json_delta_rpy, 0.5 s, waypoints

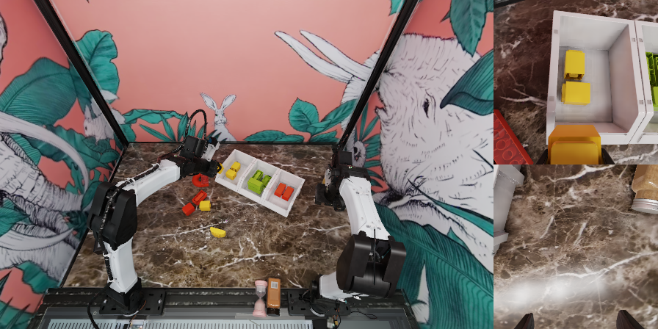R 298 -355 163, 23 -5 -97, -18 -98 1, 55. L 471 61 145, 53 -42 -74, -48 -86 15, 30. Camera -118 -61 887, 63 -1 -77, 0 -100 1

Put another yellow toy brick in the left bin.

{"left": {"position": {"x": 80.1, "y": -89.2, "z": -36.0}, "rotation": {"roll": -5.7, "pitch": -0.6, "yaw": -0.9}, "grip": 0.00}}
